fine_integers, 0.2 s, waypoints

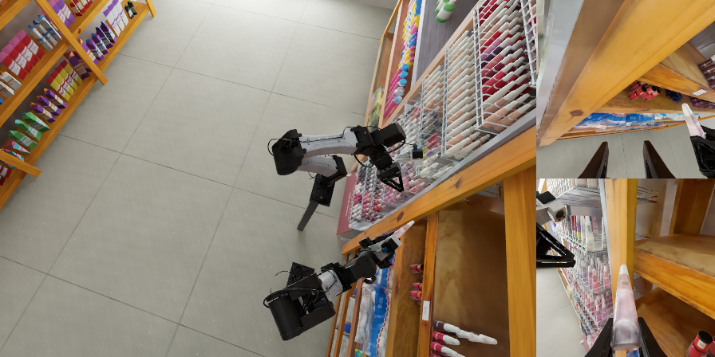R 232 22 187, 61 80 -3, 80 -61 1, 22. L 229 202 195, 77 -48 -41, -16 -77 61, 33. Camera -101 -240 1019, -12 37 -92, 95 30 0
23244,2243,18729,-16945,-8544,-16606,2234,22884,20186,19478,21924,1944,11296,3340

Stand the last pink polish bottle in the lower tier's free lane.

22957,4460,20929,-15750,-8025,-17090,0,23451,15119,23478,18575,4772,10176,3351
